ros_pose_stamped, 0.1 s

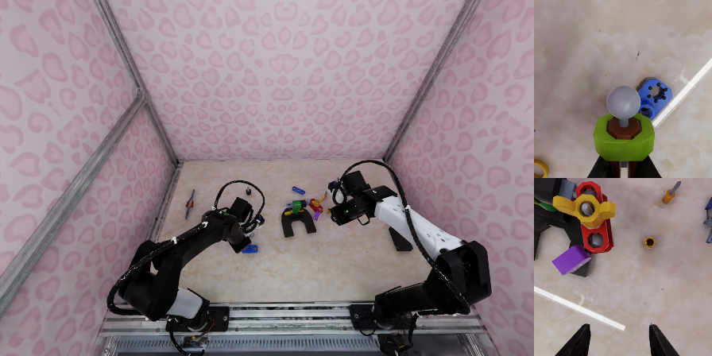R 308 -200 140, 33 12 -93, 41 -91 3, 47. L 244 172 62, 19 -11 -98, -80 -59 -9, 20. Camera -133 67 872, 66 0 -75, -1 -100 -1
right_pose: {position: {x: 0.3085, y: -0.1997, z: 0.1397}, orientation: {x: -0.961, y: -0.210, z: -0.179, w: 0.024}}
right_gripper: {position: 0.0474}
left_pose: {position: {x: 0.2435, y: 0.1722, z: 0.0617}, orientation: {x: 0.884, y: -0.454, z: 0.108, w: 0.005}}
left_gripper: {position: 0.0204}

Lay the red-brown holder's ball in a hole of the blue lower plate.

right_pose: {position: {x: 0.3090, y: -0.2004, z: 0.1401}, orientation: {x: -0.961, y: -0.207, z: -0.182, w: 0.019}}
right_gripper: {position: 0.0461}
left_pose: {position: {x: 0.2168, y: 0.1924, z: 0.0591}, orientation: {x: 0.914, y: -0.405, z: 0.030, w: 0.003}}
left_gripper: {position: 0.0000}
